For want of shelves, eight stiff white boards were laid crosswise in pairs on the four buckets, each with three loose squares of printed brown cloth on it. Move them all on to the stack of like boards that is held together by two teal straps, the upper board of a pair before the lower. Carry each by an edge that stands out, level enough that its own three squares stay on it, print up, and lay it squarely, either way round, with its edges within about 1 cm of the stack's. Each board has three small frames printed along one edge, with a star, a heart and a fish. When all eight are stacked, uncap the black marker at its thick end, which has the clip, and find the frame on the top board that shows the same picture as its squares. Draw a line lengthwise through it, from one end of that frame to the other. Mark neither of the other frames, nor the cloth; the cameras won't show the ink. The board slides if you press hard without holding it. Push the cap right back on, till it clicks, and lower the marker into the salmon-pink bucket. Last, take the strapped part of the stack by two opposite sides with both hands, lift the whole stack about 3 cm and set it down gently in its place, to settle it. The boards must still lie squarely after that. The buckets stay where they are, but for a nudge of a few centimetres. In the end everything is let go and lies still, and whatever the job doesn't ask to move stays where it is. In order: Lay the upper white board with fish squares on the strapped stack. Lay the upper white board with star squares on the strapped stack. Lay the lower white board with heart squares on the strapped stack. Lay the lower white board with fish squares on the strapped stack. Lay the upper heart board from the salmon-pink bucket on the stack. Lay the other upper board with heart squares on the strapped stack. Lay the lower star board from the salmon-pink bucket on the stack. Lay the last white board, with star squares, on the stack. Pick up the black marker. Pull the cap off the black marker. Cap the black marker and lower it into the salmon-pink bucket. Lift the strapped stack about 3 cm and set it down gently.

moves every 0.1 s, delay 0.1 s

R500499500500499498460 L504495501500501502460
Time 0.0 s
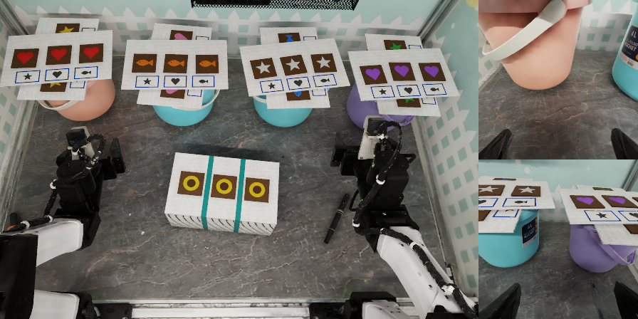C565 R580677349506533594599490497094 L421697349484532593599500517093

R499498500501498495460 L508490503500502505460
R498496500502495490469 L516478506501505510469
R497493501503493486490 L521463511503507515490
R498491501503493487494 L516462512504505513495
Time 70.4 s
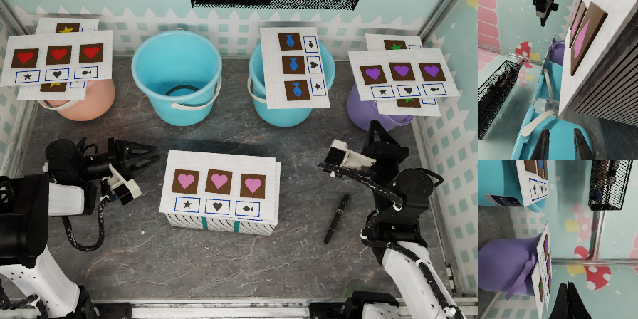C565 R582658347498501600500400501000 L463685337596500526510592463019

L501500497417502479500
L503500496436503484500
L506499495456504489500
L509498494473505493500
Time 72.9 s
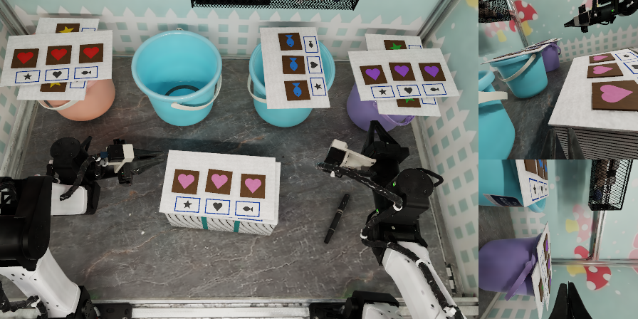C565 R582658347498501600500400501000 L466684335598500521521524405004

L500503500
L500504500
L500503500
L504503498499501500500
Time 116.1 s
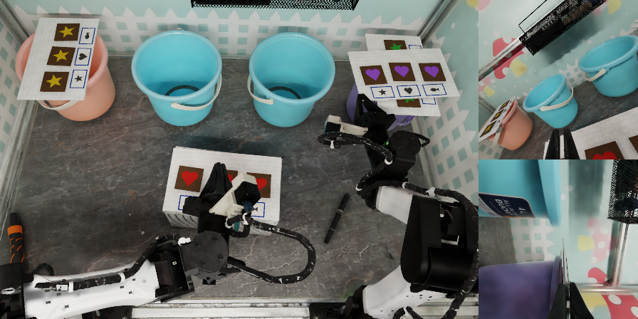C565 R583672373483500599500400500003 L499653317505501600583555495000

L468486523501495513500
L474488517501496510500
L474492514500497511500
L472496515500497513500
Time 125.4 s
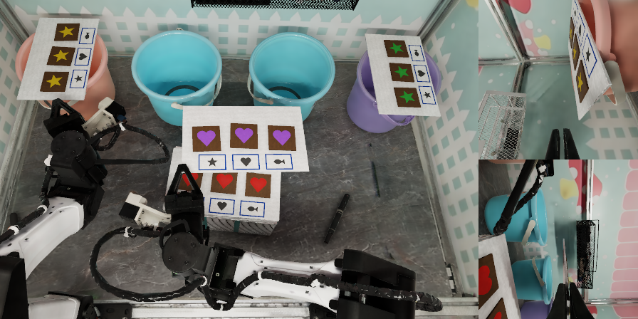C565 R482656317488499599504400499003 L411662355447502585499600498000

R480516478499503499499
R486517483499504498499
R491517487499505498499
R489519487499504497499
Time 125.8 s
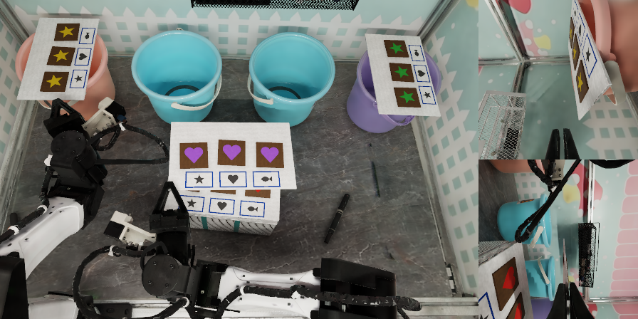C565 R476659310488499599504400500003 L411662355447502585499600498000

R488520486499503497499
R490518489500503496499
R493515493500503497499
R494514494500502497499
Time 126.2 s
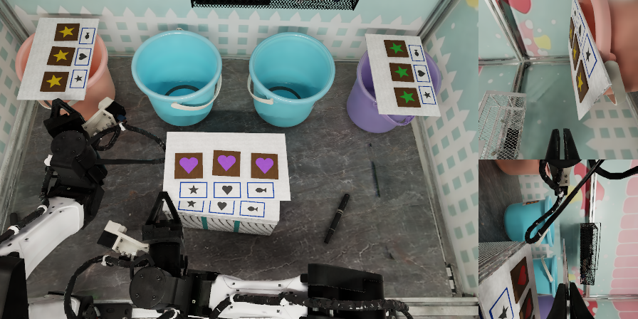C565 R473662305490500599503400500003 L411662355447502585499600498000

R493512494500502498499
R492512493
R491514492500502497499
R493514493500502497499
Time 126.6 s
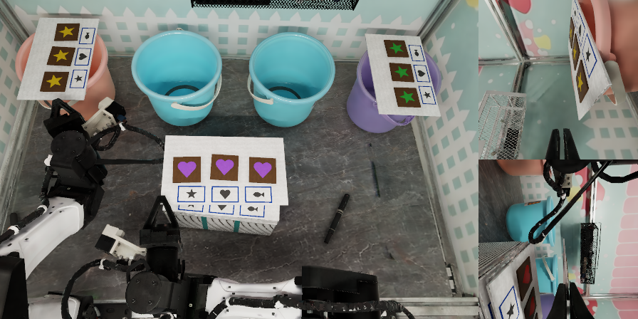C565 R472663304490500600503400500003 L411662355447502585499600498000

R495513496500502497499
R497511498500502497499
R497510499500502497499
R497510499500502497499
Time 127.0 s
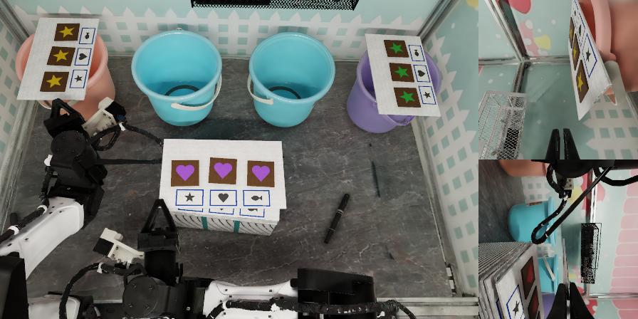C565 R471664303491500600503400500003 L411662355447502585499600498000

R497510499500502497499
R497509499500501497499
R498505499
hold
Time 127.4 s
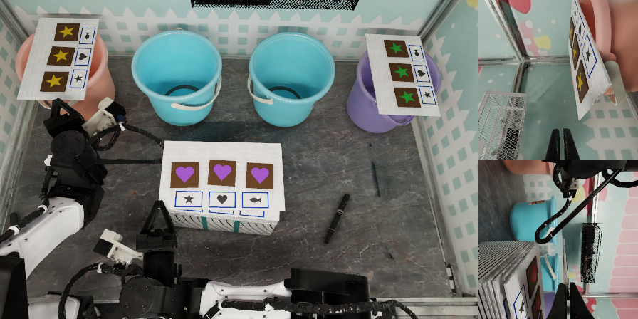C565 R471666303492500600501400500003 L411662355447502585499600498000

hold
hold
hold
hold
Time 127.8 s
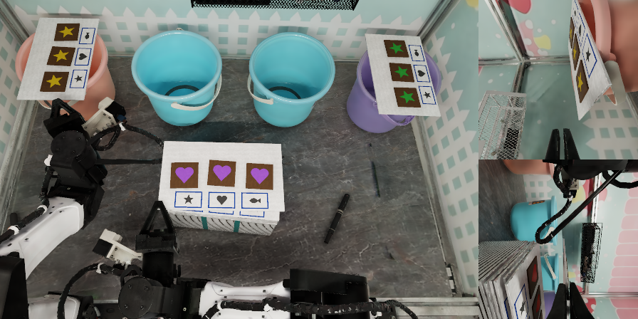C565 R470666302492500600501400500003 L411662355447502585499600498000

R501512500
R501522499
R501523499
R503525499
R505521499500499500499
R505519500
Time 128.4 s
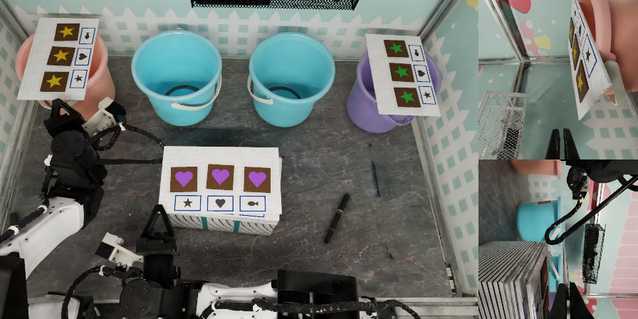C565 R470672302492500600499400500003 L411662355447502585499600498000

R505518500
R503516500
R503514500
R503513500
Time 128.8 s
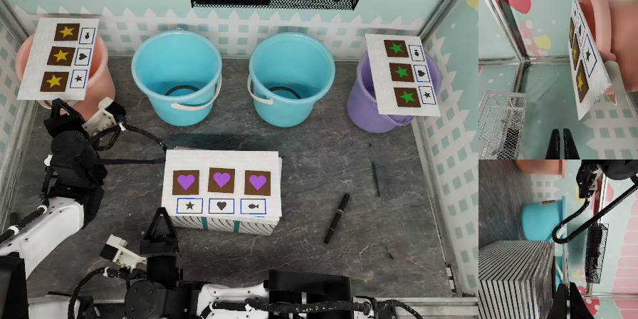C565 R470676302492500600500400500003 L411662355447502585499600498000

R504514500
R504514500
R504511500
R503508500
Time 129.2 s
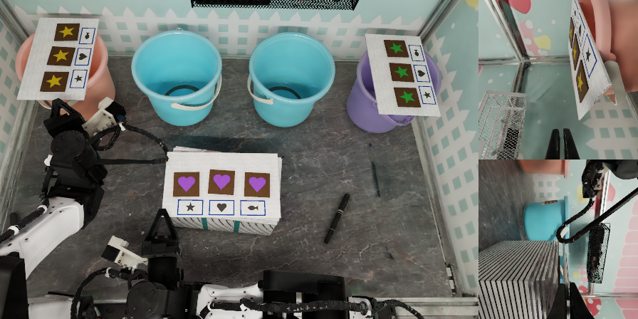C565 R470679302492500600500400500003 L411662355447502585499600498000

R503506500
R503506500
R503506500
R503506500
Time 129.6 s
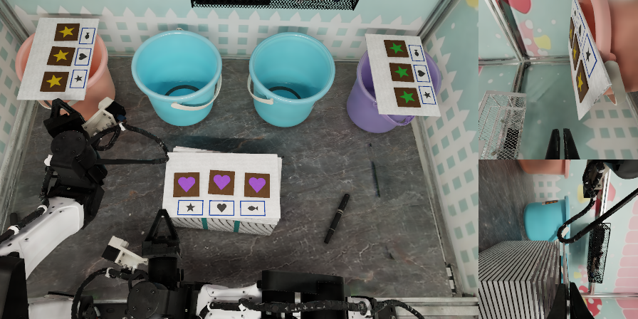C565 R470679302492500600501400500003 L411662355447502585499600498000

R503505500
R501503500
hold
hold
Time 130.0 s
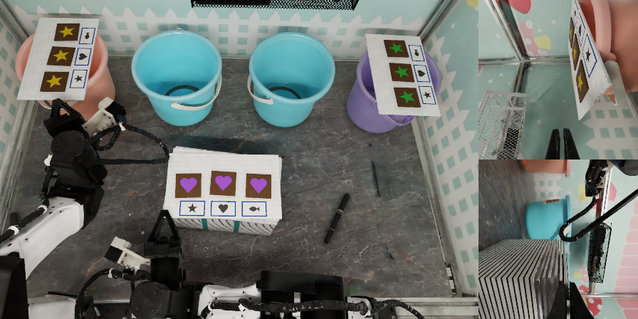C565 R471681302492500600500400500003 L411662355447502585499600498000

hold
R500501500500499500519 L499504502500500500540
R500501500500499500519 L498508504500500500540
R499501491500499500514 L496517509501500500530
R497499482 L494525514501501500506
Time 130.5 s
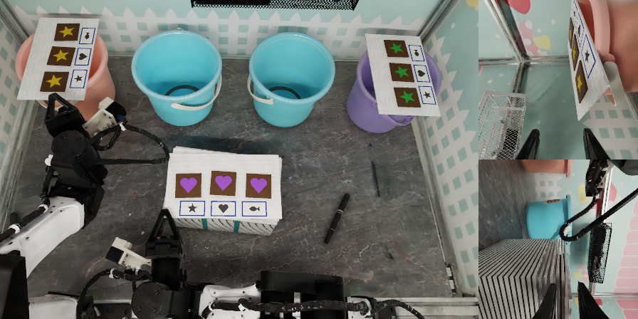C565 R472681302491500600500400500020 L411663356447502585499600498040

R496499474500499500500 L490525517
R498499472 L488520518503500499500
R501497483 L492507513505501499500
R503494493497503525500 L494498514506501499500
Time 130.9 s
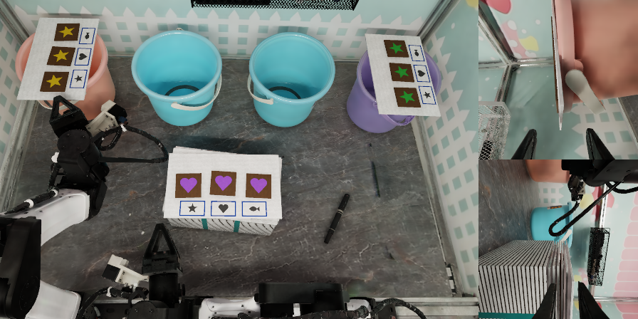C565 R470683294486500599498400500020 L408673361447504585499600494044

R503491501495503547500 L493493513506501499500
R503488502496503546500 L494494511504501499500
R502486502495503558500 L494499509
R502485502494503568500 L496502507
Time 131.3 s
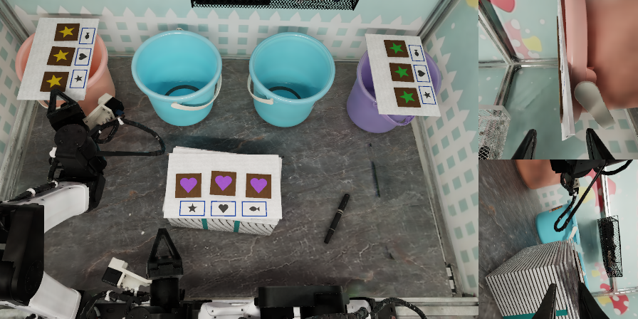C565 R470685293486501599527404505020 L406671364447501585499600499044

R502486502493503580500 L497503506
R503487502492503586500 L498504503
R504488505494504567500 L499504502
R506490508496505546500 L499504501
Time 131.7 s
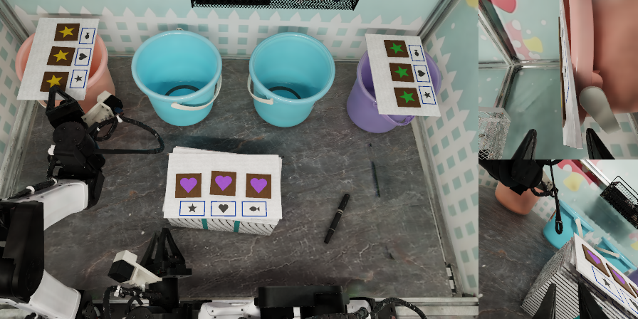C565 R470683293486500599576436511020 L405670366448500585499600499044

R507490511498506529500 L499504501
R508489512499506519500 L498504501
R508488513499506515500 L499502500
R507488512500506512500
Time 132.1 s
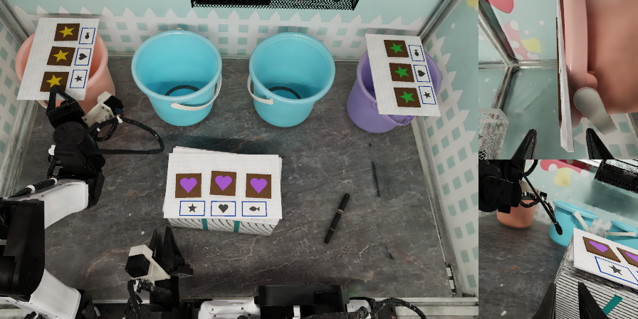C565 R470684294488501599594469512020 L405672366448501585500600499044

R505487508500505509500
R504485505501504507500
R503485504501504505500
R503485504501504504500
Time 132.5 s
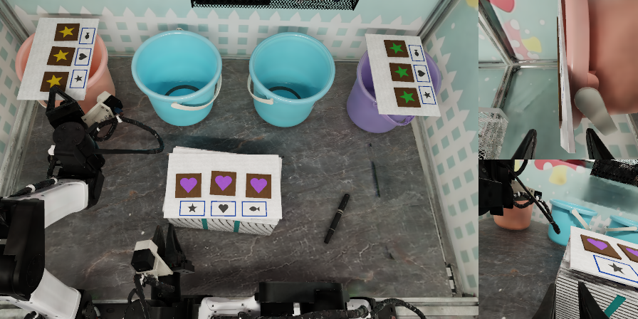C565 R471685295489501599596473511020 L405671366448501585500600499044

R503486504501504504500
R503487504501503503500
R502489502500502502500
R502491501
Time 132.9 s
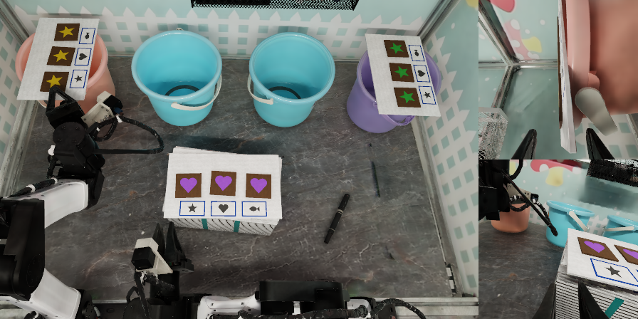C565 R472683296492500600597476508020 L405671366448501585500600499044

R501493500
R500497500
R500502500
R500503500
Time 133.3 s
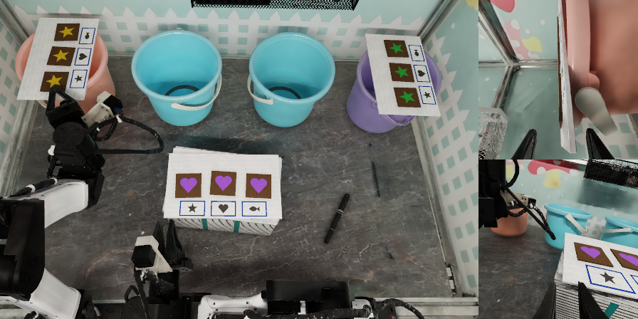C565 R472680296493500600597478507020 L405671366448501585500600499044

R499503500
R499502500
hold
hold
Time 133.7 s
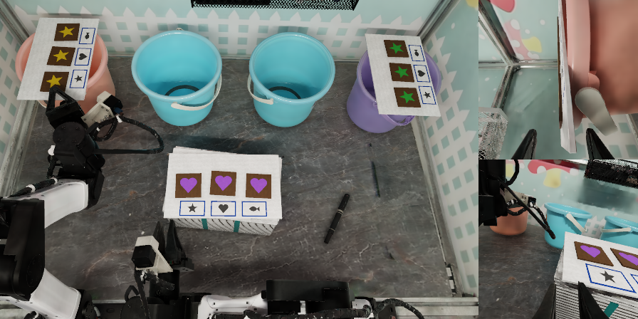C565 R472681296493500600597477507020 L405671366448501585500600499044

R499501500500500500480 L500501500500500500460
R499501500500500500480 L499501500500500500460
R499501500500500500493 L499501500500500500477
hold
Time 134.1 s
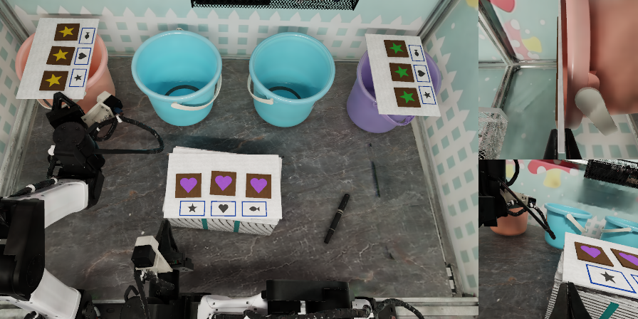C565 R472680296493500600597477507000 L405671366448501585500600499003

hold
R500502500
R502502505500501500500
R504502508500502500500
R504502509
R504502508500502500500
R504502507
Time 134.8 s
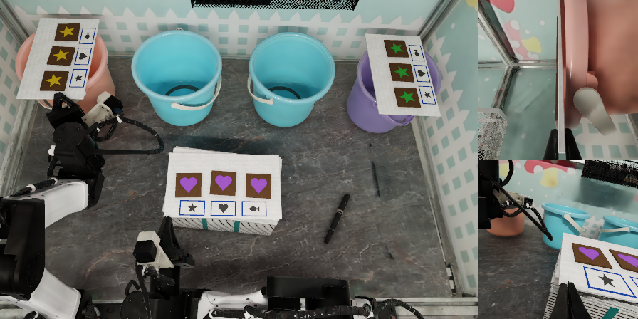C565 R473680298494500600597478505000 L405672366448501585500600499002

R504502507500502499500
R504503508
R505503508500502498500
R504503506
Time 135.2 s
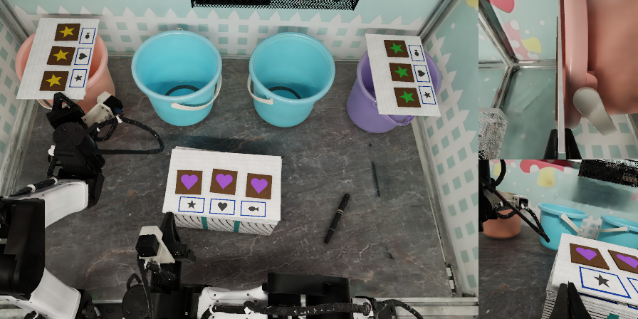C565 R474680301497500600598479503000 L405672366448501585500600499002

R502503504
R501503501
R501504500
R501504500
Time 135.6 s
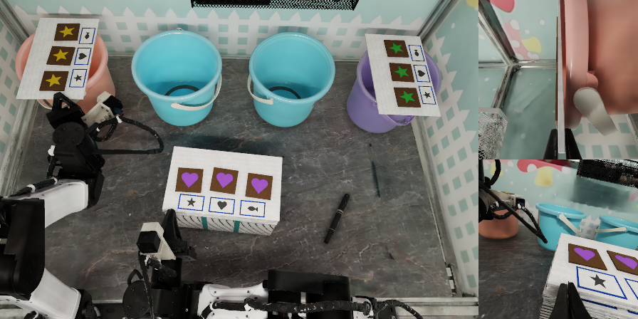C565 R474680302498500600598478502000 L405672366448501585500600499003

R501504500
R501504500
R501505500
R501505500
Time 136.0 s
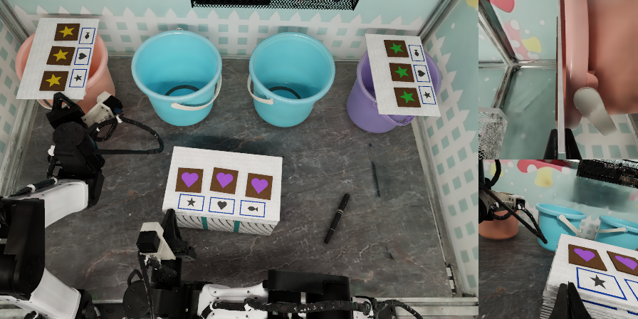C565 R474680302498500600598478502000 L405672366448501585500600499003

R501505500
R500504500
R500503500
R499503500
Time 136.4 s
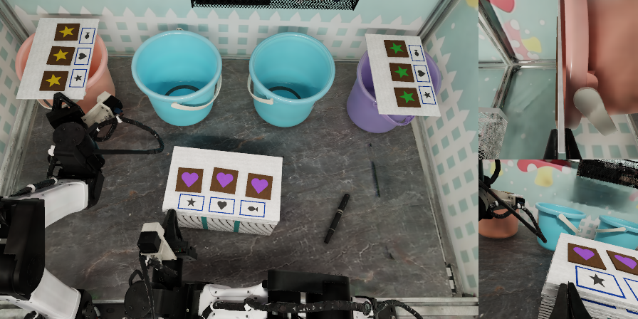C565 R475680302498500600597478502000 L405672366448501585500600499003

R499502500
hold
hold
hold
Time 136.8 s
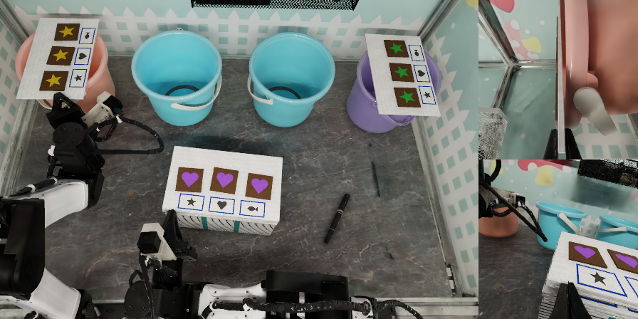C565 R475681302498500600597477502000 L405672366448501585500600499003

hold
R498499497 L500494500
R497499494500499501500 L500488500
R495489489500497501500 L501476500501500500498
R494479487500497501500 L502463499502501500498
R493464487500497501500 L506458499502504501498
R494449489500497503500 L509456498503506501498
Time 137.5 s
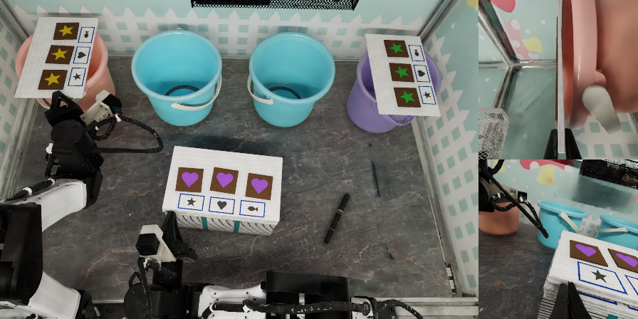C565 R474681301497500600596474503000 L405668366448501585500600499003

R496437493500498505500 L512463498502508501498
R502434499500499507500 L517473496501512501498
R507438504500500507500 L523479495500516501498
R508451505500500505500 L523483495501516501498
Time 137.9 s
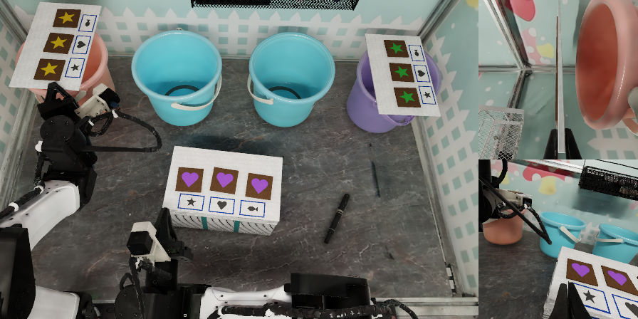C565 R473667300495500600597477505000 L408660365455498589500600502003

R516462514500501508500 L525490492500517502498
R524471523500502512500 L527495491499518502498
R528476527500502514500 L526497490499518502498
R532480528500501517500 L527493489500519502498
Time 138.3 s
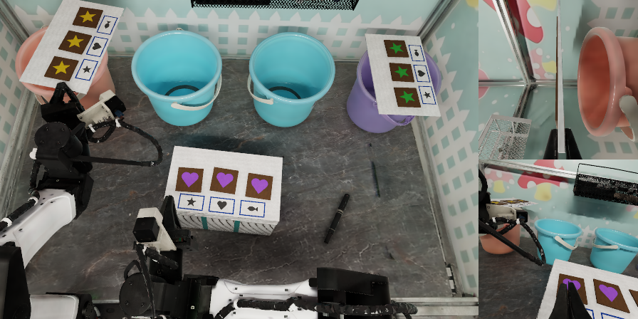C565 R476660303496501600598481504000 L413658363467498594500600502003

R531482527501500520500 L527492488500519502498
R532483527501500522500 L527493487500519502498
R523483519501500520500 L521494490500514501498
R524482518502500521500 L521495490500514502498
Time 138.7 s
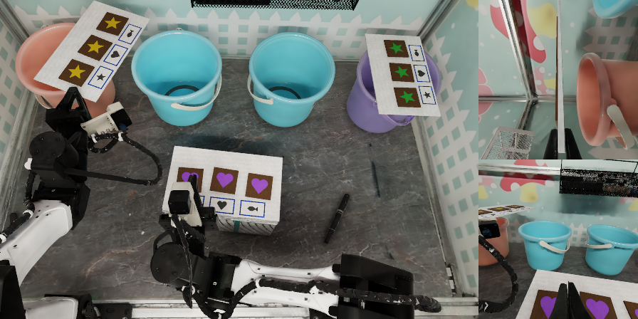C565 R488659315501501600600493499000 L421657360486498599501600502003

R527484519502500521500 L522496488500515502498
R534486522502500522500 L525496485500517502498
R526484518502500520500 L520494488500514502498
R526483516503500521500 L521493488500514502498
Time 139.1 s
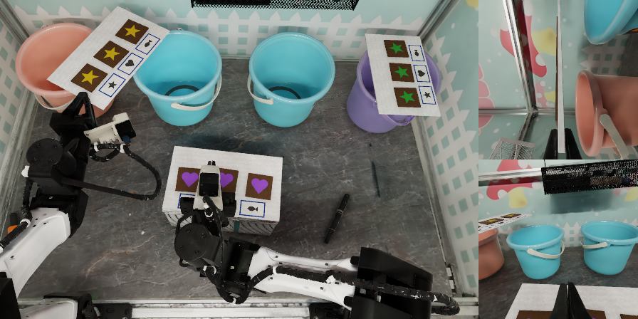C565 R497659323503502600600506497000 L427657357500498600501600502003

R528484517503499521500 L522496486500515502498
R534486519503499521500 L524497483500517502498
R528484516503500519500 L519497486500513502498
R527484514503499520500 L520496486500514502498
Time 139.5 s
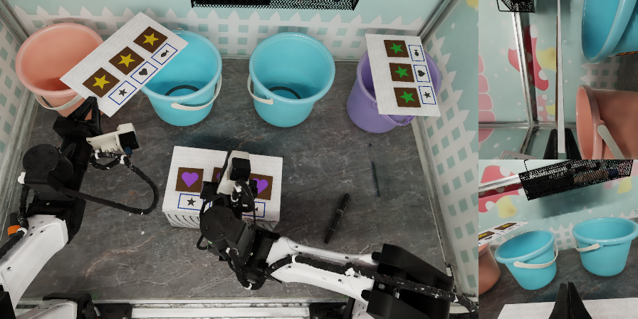C565 R505659328505502600598517495000 L432657354512497599500600503003

R528486514503499520500 L522497484500515502498
R535488516503499521500 L524498481499517502498
R528487513504500518500 L520498484499513502498
R526487511504499518500 L520498484500514502498
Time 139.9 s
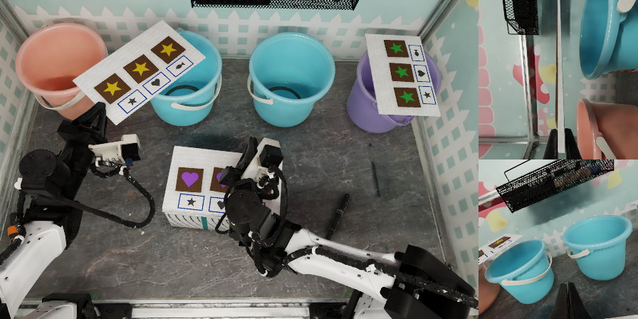C565 R518658336508502600594533491000 L438656350527497596500600503003

R528488511504499518500 L521500482499515502498
R535488513504499520500 L524502479499517502498
R529486510504500517500 L519500483500513502498
R527487509505499518500 L519500482500514502498
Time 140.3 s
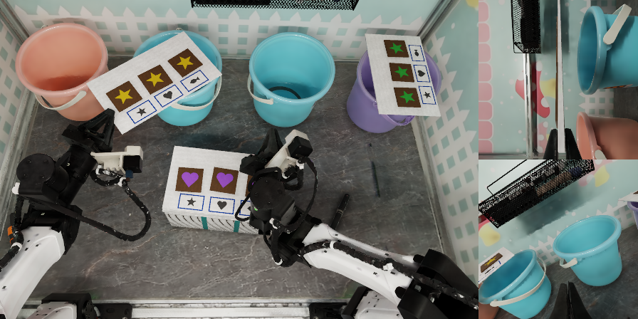C565 R529658341511503599588546489000 L443656346539497592500600503003

R528489509504498518500 L520502480500515502498
R536491511504499519500 L522503477500517502498
R528488508505499516500 L518501481500514502498
R525489506505498516500 L518502480500514502498
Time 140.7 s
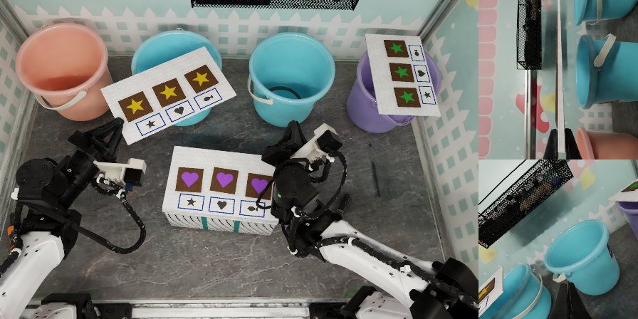C565 R540657346514503599580558487000 L449657341552498586500600503002

R527492506505498517500 L519503479500515502498
R536490507505499519500 L521505475500517502498
R529488505505499516500 L517503480501513501498
R525489504506498516500 L517503479501514501498
